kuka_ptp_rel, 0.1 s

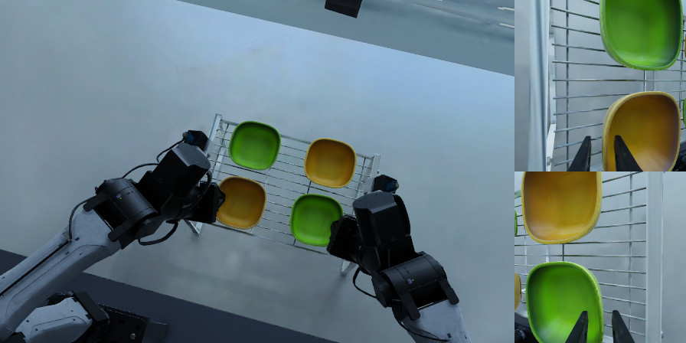R joints 34 76 67 -50 -4 41, 272 -115 190, 39 35 -85, -2 -92 -38, 24. L joints -32 76 65 -48 6 -38, 273 119 186, 39 -35 -85, -1 -93 38, 23. Camera 59 -15 1057, 31 8 -95, 25 -97 0

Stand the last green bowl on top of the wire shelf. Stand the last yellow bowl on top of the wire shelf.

R: PTP_REL {A1 -0.57, A2 -1.40, A3 1.83, A4 -3.19, A5 -0.27, A6 -0.55}
R: GRIP(28.6)
L: PTP_REL {A1 0.54, A2 -1.35, A3 1.93, A4 -3.23, A5 0.32, A6 0.50}
L: GRIP(28.0)
